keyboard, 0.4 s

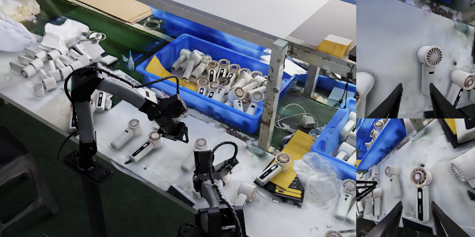R 123 1223 1137, 21 65 73, 57 53 -63, 57. L 10 1228 1338, 45 87 19, 79 -29 -54, 52. Camera 1313, 0 64 77, 100 0 0

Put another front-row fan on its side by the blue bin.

R> x1 L> d4 r2 s12 k2 l4
